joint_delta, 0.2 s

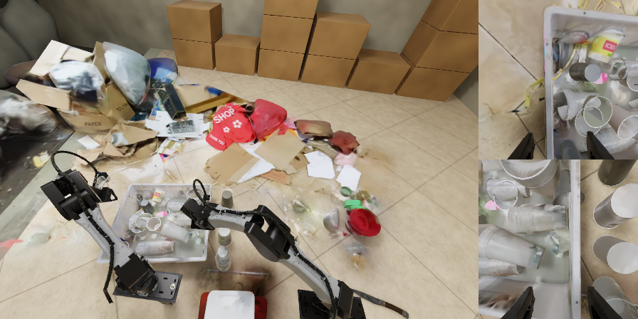R joints 65 150 115 -33 13 58, 272 194 242, 35 23 -91, 13 -97 -20, 52. L joints 54 147 110 -48 21 43, 337 675 240, 33 -14 -93, 14 -97 20, 51. Camera -114 11 1104, 68 5 -73, 11 -99 3

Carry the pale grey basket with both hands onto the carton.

done
